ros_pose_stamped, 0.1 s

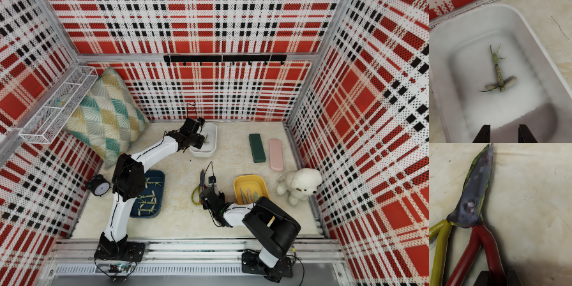R 276 -50 14, 67 27 -69, 28 -96 -10, 13. L 539 31 115, 63 -22 -75, -38 -93 -4, 21. Camera -72 -103 892, 61 5 -79, 8 -100 0
right_pose: {position: {x: 0.2759, y: -0.0500, z: 0.0143}, orientation: {x: -0.914, y: -0.110, z: -0.378, w: 0.100}}
right_gripper: {position: 0.0131}
left_pose: {position: {x: 0.5393, y: 0.0308, z: 0.1151}, orientation: {x: 0.916, y: -0.187, z: 0.353, w: 0.049}}
left_gripper: {position: 0.0210}

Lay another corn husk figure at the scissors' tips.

right_pose: {position: {x: 0.2758, y: -0.0500, z: 0.0143}, orientation: {x: -0.914, y: -0.110, z: -0.378, w: 0.100}}
right_gripper: {position: 0.0000}
left_pose: {position: {x: 0.4785, y: 0.0726, z: 0.1435}, orientation: {x: 0.883, y: -0.319, z: 0.338, w: 0.072}}
left_gripper: {position: 0.0289}
